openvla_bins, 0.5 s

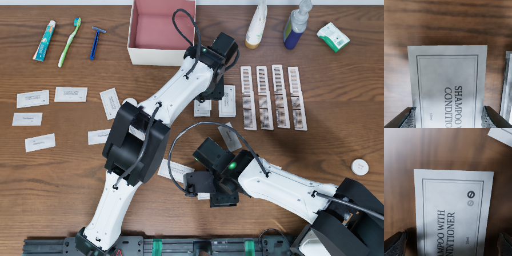R 64 164 871, -17 35 92, -9 -94 34, 64. L 32 -99 925, -2 14 99, 100 -1 2, 46. Camera 891, 1 -32 -95

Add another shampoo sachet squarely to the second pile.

128 128 128 128 128 128 178 128 128 128 128 128 128 111
